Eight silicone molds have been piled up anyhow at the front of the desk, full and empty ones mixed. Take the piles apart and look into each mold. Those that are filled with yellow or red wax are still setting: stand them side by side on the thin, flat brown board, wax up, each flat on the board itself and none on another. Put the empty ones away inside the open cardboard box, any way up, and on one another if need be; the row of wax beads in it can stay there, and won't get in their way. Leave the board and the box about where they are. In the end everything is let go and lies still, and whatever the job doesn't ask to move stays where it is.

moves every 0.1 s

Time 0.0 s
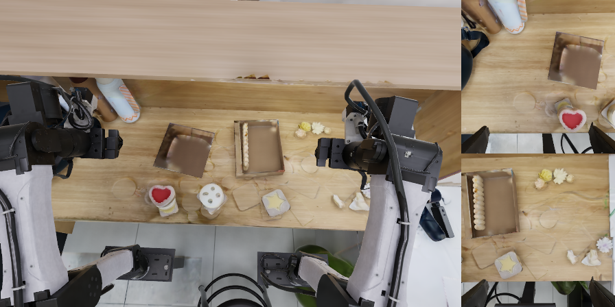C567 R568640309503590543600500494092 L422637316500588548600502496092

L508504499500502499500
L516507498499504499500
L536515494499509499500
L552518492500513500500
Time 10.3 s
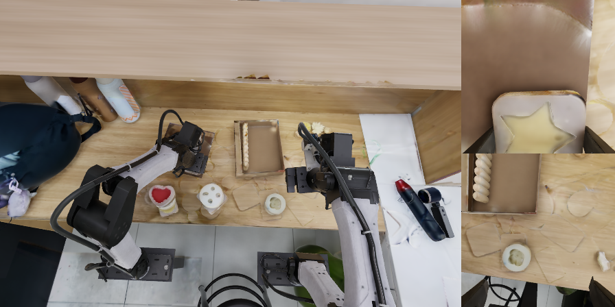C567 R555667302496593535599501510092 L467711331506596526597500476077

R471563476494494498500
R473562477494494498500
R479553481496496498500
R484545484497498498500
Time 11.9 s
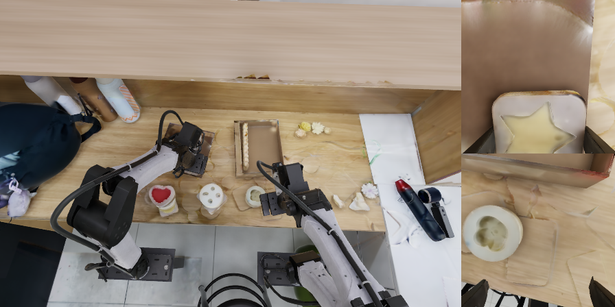C567 R541697293494596527598500522092 L467711330506596526597500475077

hold
hold
R490500504 L501499500501500500516
R480500507 L501498500501500500516
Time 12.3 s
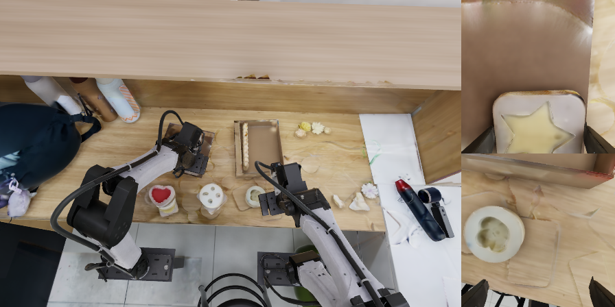C567 R540698293494596527597500522092 L467711331506596526597500475080

R466500513 L501499500500500501511
R457495521
R463492522503504501500 L500493500
R474491519503505501500 L499487500
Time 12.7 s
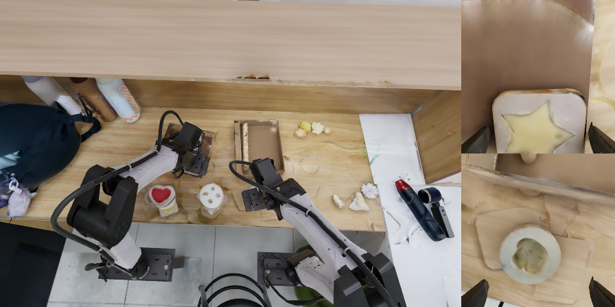C567 R528700296494597524597500526092 L467711330506596526597501475091

R487491513503505501500 L500479502
R492491511503504501500 L502471507503500499500
R496491509503502501500 L499461502505511498500
R496491509503501501500 L494456492505521498500
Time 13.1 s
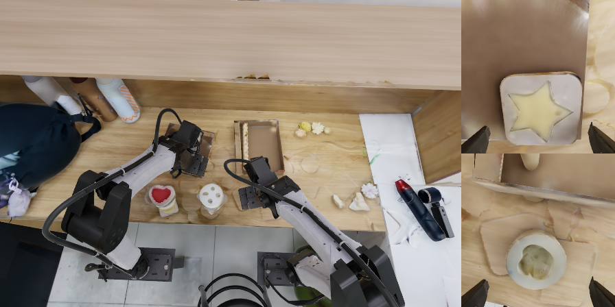C567 R526700297496597524597499522092 L466705327506597523596501471091

R496491509503501501500 L488454480505535498500
R496491508503500501500 L483460471503544499500
R497493506 L481469463501550500500
R499497503 L483474461501554500500
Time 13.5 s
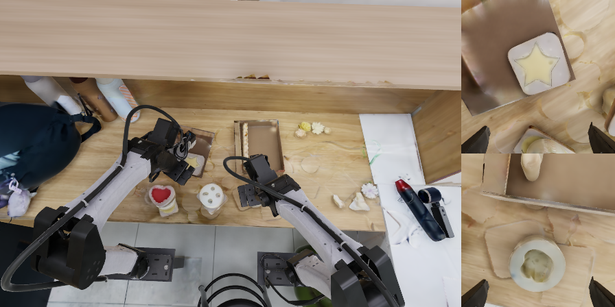C567 R525698299495596526598499522092 L459693319514597522582501442091

R499498501 L484477461501556500500
L485477461502557499500
L486481464503556498500
L487482467504554497500
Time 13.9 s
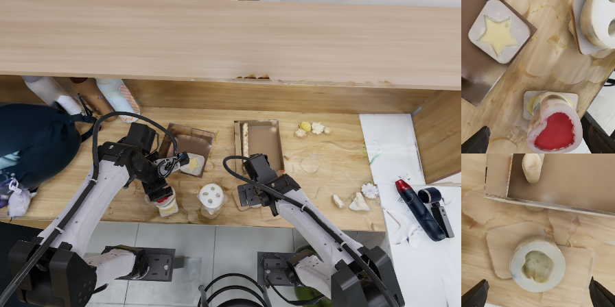C567 R525698300495596527598499522092 L451685304522597507537498407091

L490488473504548497500
L492493479505542497500
L495500488504531497500
L498505491503521497500
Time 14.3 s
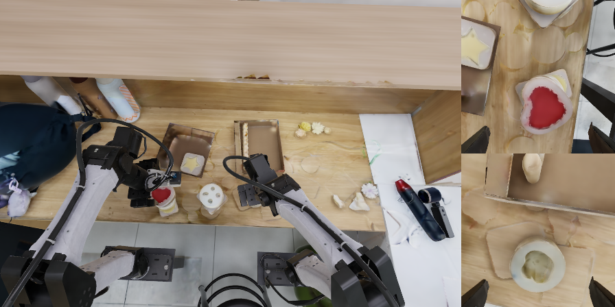C567 R525698300495596527598499522092 L447683298525597501501501400091

L501506493500513497500
L502503494499507497500
L502500496499503497500
L502500497
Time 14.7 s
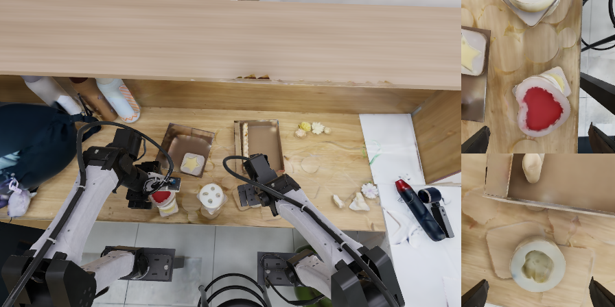C567 R525698300495596527598499522092 L447684297525597500492502400091

L502500497
L502500497
L502501498
L501501498
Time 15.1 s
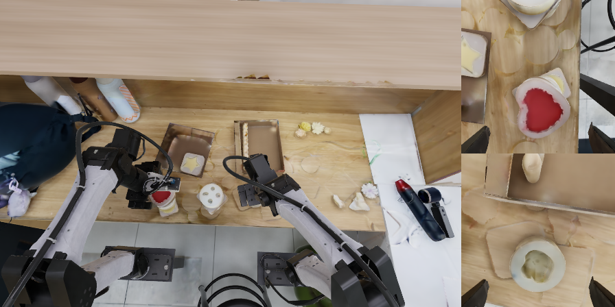C567 R525698300495596526598499522092 L447684297527596500492502400091

hold
hold
hold
hold
R500509500 L501510499
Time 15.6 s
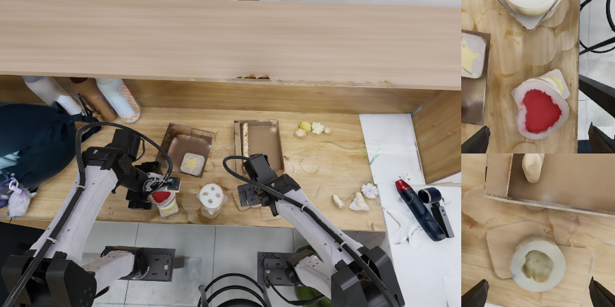C567 R525698300495596527598499522092 L447685296527596499492501400091

R500519499 L501519498
R501532498 L501529498
R505544491496500498500 L502533501
R507539489495500498500 L502527500
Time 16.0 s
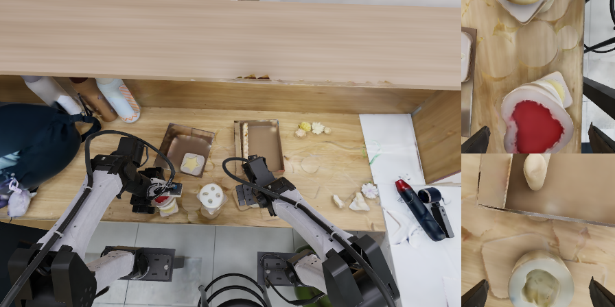C567 R524705302493595529598500522092 L447694295527596499492501400091

R507530489496500498500 L501520500
R505518491497500499500 L501510502
R505513492497500499500 L502505503
R505510492 L502502503
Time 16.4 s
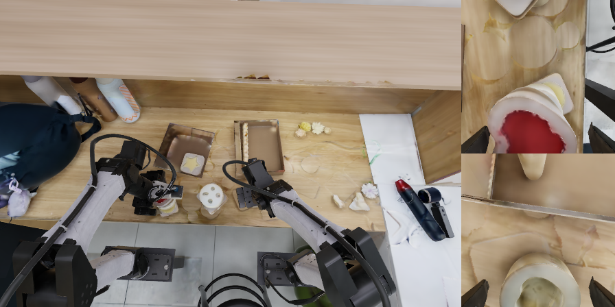C567 R524709301494596529598500522092 L447697295527596498492500400091

R504510492 L501501503
R504510492 L501501503
R504510492 L502501503
R504508494498500499468 L502501503500500500460
R502504497499500500468 L501501501499499500460
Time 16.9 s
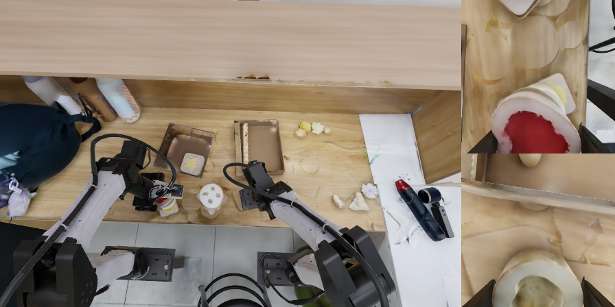C567 R525711300494596527598499522074 L447697295527596498492500400067

R501501499499500500484 L500500501500499500479
R501501499499500500489 L500500501500499500488
R501501499499500500489 L500500500500499500488
R500501499499500500489 L500500500500500500488
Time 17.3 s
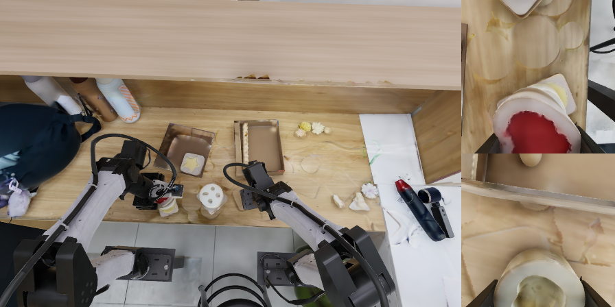C567 R525711300494596527597499522071 L447698295528596498493500400063

hold
hold
R500491499
R500482499
R501458509 L500491500
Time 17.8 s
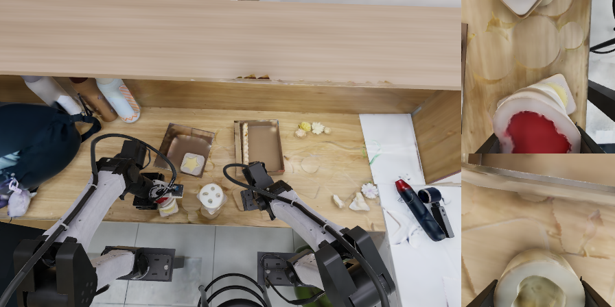C567 R526710298496597524597499522071 L447698295528596498493500400063

R500434523504500502490 L500483500
R500425554509501505490 L499473512501491500490
R503427573512501506490 L498466527504482500490
R511455579508500504490 L496469544505468500490
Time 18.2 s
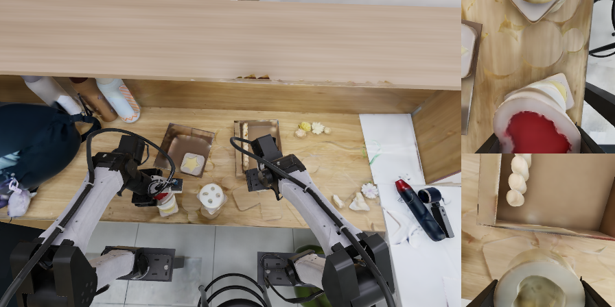C567 R528692308496597523598499519071 L447693297527596498499498400063

R515480578504499501490 L494478550503457500490
R512504563502498501490 L492489552500450500490
R508515549503497501490 L489492556501446500490
R503513530504497501490 L488496556500444500490
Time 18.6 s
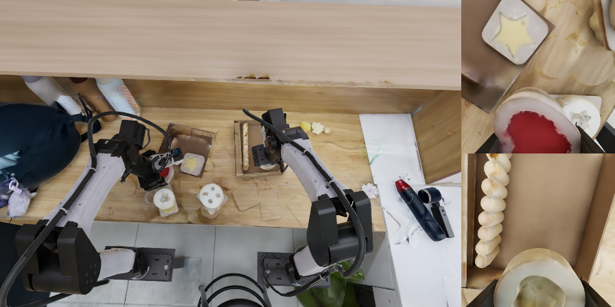C567 R535695329497597523598499519071 L447691314525596512547499411063

R500507519504498501490 L487499556500443500490
R499497513505499502490 L487505555501444501490
R500494509504500501490 L487510554501445501490
R501495506 L489515546501452501490
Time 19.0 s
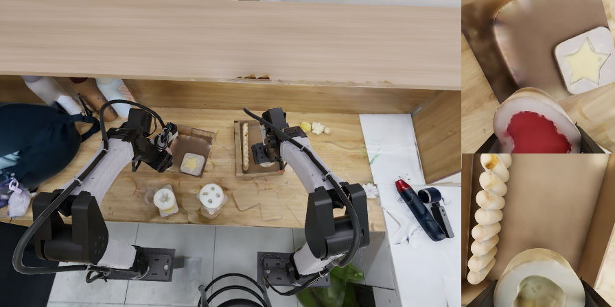C567 R535697332496597525598499520071 L444697330516597521585498447063

R501495505 L489519540502459502490
R501495505 L491514527503472502490
R501495505 L492508519503482503490
R501495505 L494499513504490503490
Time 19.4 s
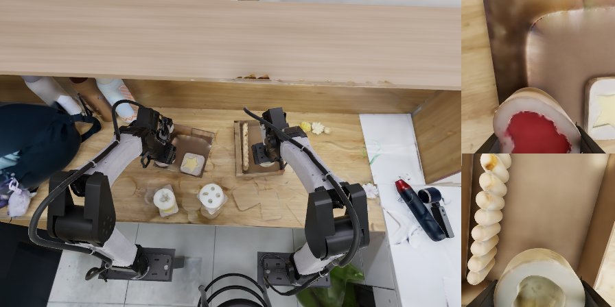C567 R535697332496597525598499520071 L444704336510597523596497472062

R501495504 L495496510503495503490
R500495504 L496495508503497503490
R500495503 L496495507503498503490
R499495503 L496494507503499503490
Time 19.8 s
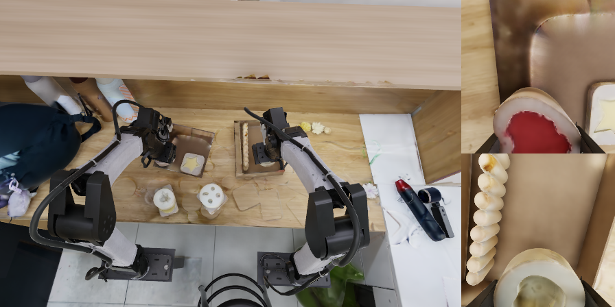C567 R535697332496597525598499520071 L443704337509597524597497475062

R499495503 L496494507503499503490
R499496503 L496495506503500503490
R499496503 L498495506503500502490
R499497502 L499495505
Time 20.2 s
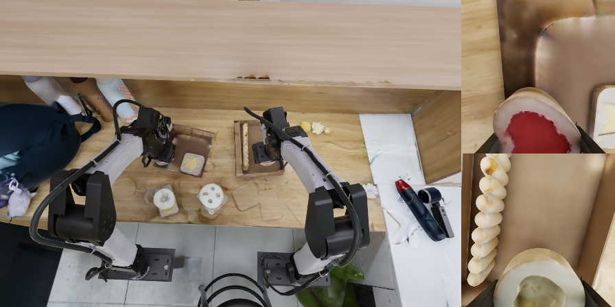C567 R535697333496597526598499520071 L442704337506597525597500476062

R500497501 L500495504
L500495504
L500496503
L500497502
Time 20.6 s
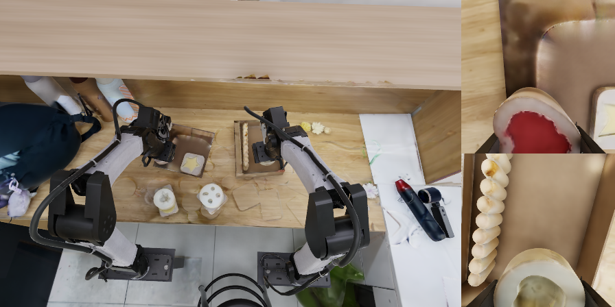C567 R535697333496596526598499520071 L442704338506596526597500476062

L500498501
L500498501
L500498501
L500498501
L500498501
L500498501
L500498500
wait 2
R500509500 L500503499
R500520501 L500507498
R501534498 L500509496
R503548490495500500490 L500512492
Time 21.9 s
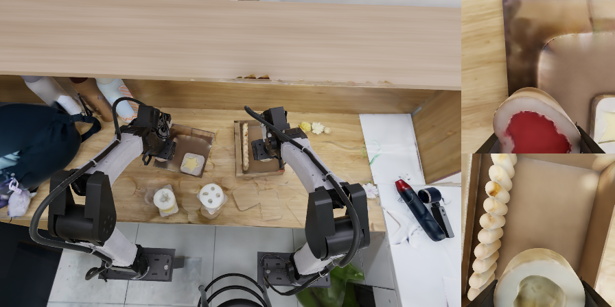C567 R534697337494594533598499520071 L443703340506595530597501476062

R503549486493500499490 L499513489496500500490
R503545485491500498490 L499514488495500500490
R502535485491499498490 L499514487495500500490
R502527487493499499490 L500514487495500500490
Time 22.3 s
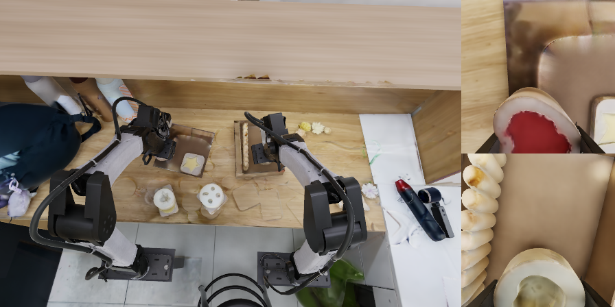C567 R535704337494594533598499519071 L443703341506595531597501476062

R501524487493499499490 L500514487495500500490
R502524486493499499490 L499514487495500500490
R502523487493499499490 L499511489496500500519
R502523487493499499490 L500507494497500500519
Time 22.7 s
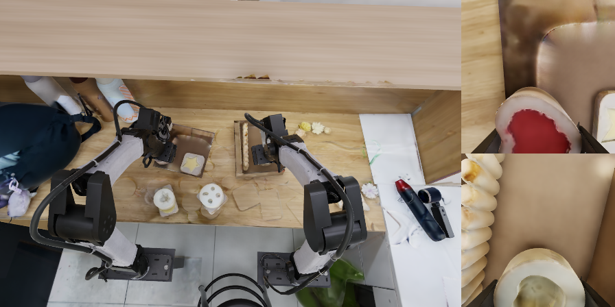C567 R535705336494595532598499519071 L442705338506596528597501476067

R501519489494499499490 L500505497498500500513
R500512493496500499490 L500504497
R500505498 L500504497
L500504497
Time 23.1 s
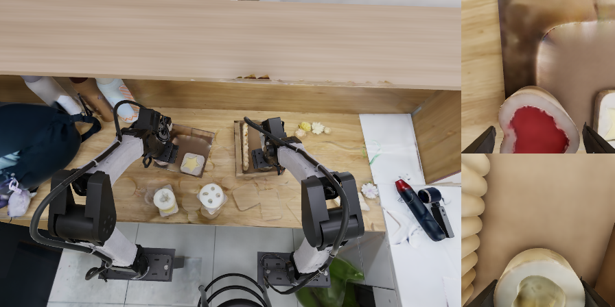C567 R535710333495596527598500520071 L442705338506596528597501476080

R499500500500500500514 L500504498
R499500500500500500510 L500503498
R499500500500500500506 L500503499
L500503499
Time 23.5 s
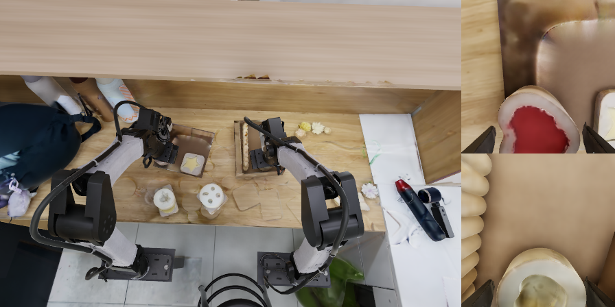C567 R535710333494596527598500520081 L442706338506596527597501476080

L500502499
hold
L500493499
L500485499
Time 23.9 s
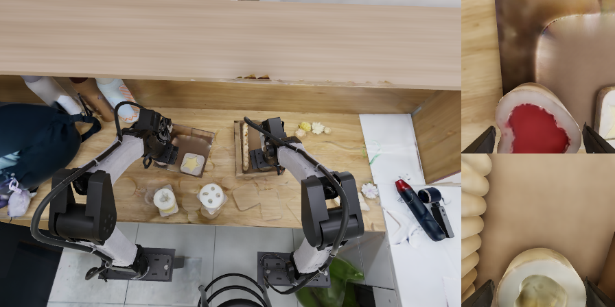C567 R535710333494596527598500520081 L442706336506597524597500476080

R501489500 L500474502
R501477500 L500463509504500500500
R500463503 L501453512508500500512
R498449510505500501500 L501449509509500499512
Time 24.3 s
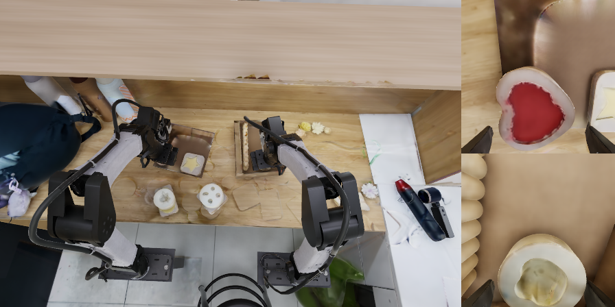C567 R535709330495598520598501520081 L442703334505598519597499476085

R483443501508497501500 L501455506509500499506
R469443489508493502500 L501463507509500499500
R452450471507489502511 L501472507508500500500
R441455463506488502511 L501477508507500500500
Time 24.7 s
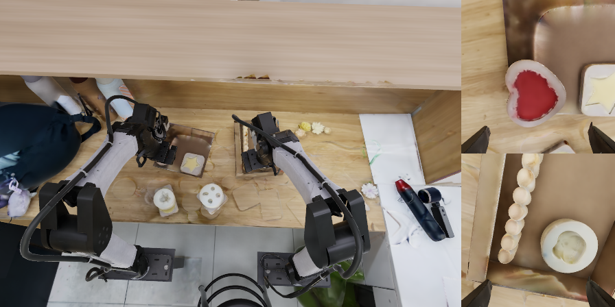C567 R528696326494598521596500528086 L442696332505598521597500476091

R438460457506488502506 L501479509506500500500
R439465455505489502500 L501480509506500499500
R440469456505490502500 L501480510507500499500
R441471457504490502500 L501480511507500499500
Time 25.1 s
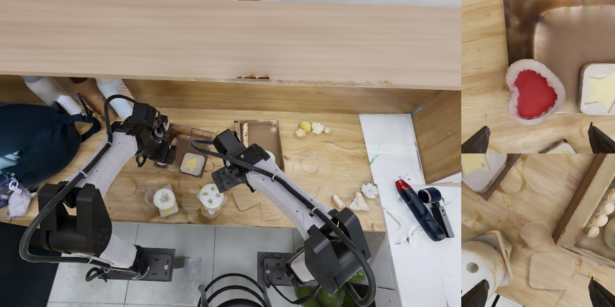C567 R503688308490598520588500548091 L442694333506597522597500476091

R448477464505492503500 L501483509506500500500
R455483470505494504500 L501489506504500500500
R472492482504498503500 L500496502
R482498492503501503500
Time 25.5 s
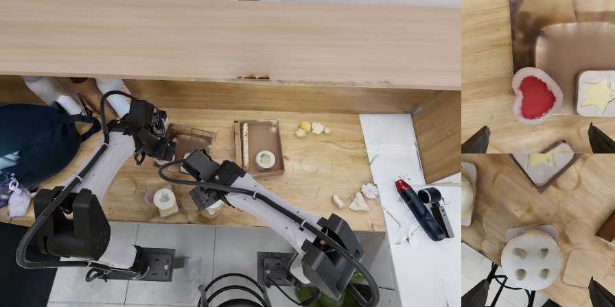C567 R489686297486597520583500556091 L442691335506596526597500476091

R492498500503502502500
R497499500
hold
hold
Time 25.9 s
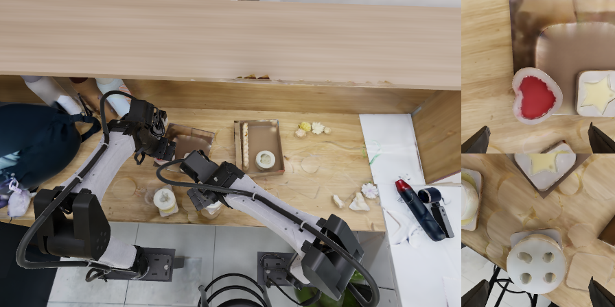C567 R487685298485596522583501556091 L442691335506596526597501476091

R499509499
R498518499
R501529497
R502535496
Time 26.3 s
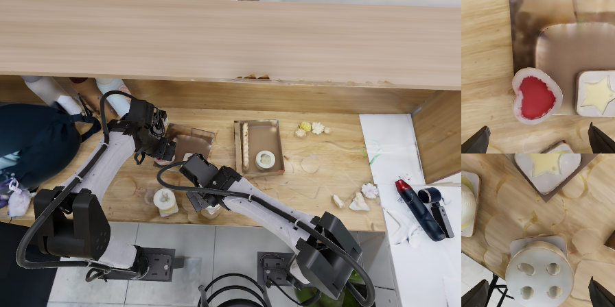C567 R486691298483596524583501555091 L442691335506596527597501476091

R503529496
R504521497
R503510498
R502505499
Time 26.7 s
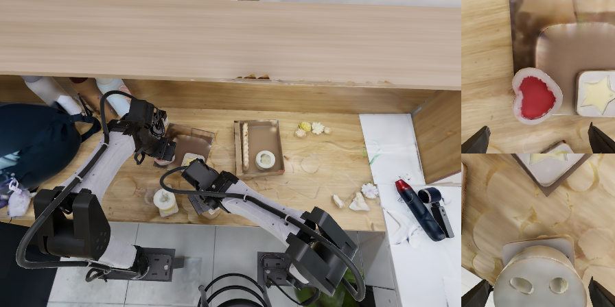C567 R487697297484596523583500555091 L442691335506596527597501476091

R502503499
R501502499
R502502499
R502502499
R501502499500500499474
R501501499500500499474
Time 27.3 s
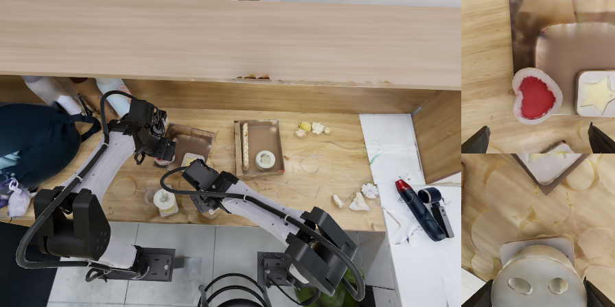C567 R487698297485596523583500555077 L442691335506596527597501476091

R500501499500500500487
R500501500500500500490
R500501500500500500490
R500500500500500500490
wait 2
R501491500
R501482500
R512476513500504500490
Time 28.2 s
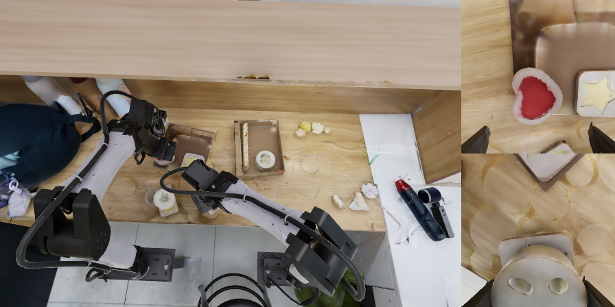C567 R488697296487597521583499555076 L442691335506596527597501476091

R522470528501507502490
R536469550503511504490
R545467565505513505490
R548469570505512506490
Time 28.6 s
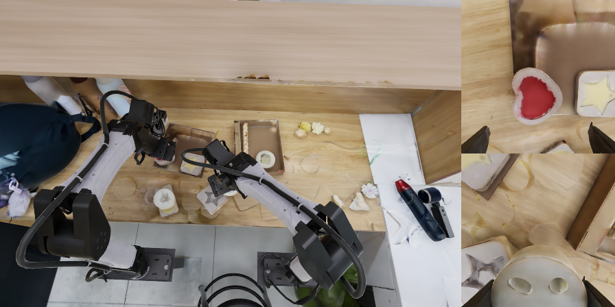C567 R501695307493598520591498542076 L442691335506596527597501476091

R548473571505511505490
R547481572504510504490
R547490571502509502490
R544495572501508502490
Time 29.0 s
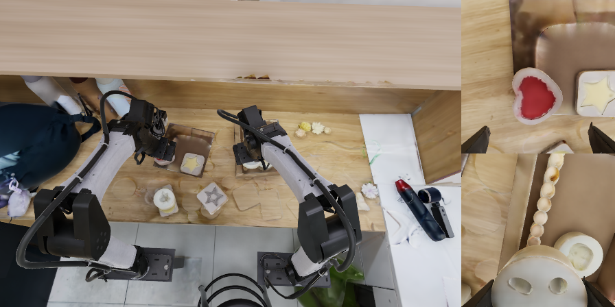C567 R522691332497597524597498523076 L442691335506596527597501476091

R541496574502507503490
R530499568503504503490
R522501560503502503490
R510499543503500503490
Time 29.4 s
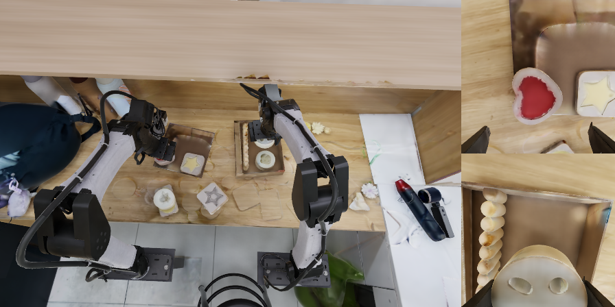C567 R534696352499597524599498514076 L442691335506596527597501476091

R503496531503498503490
R501491519503498503490
R501488513503498503490
R502487509503499502490
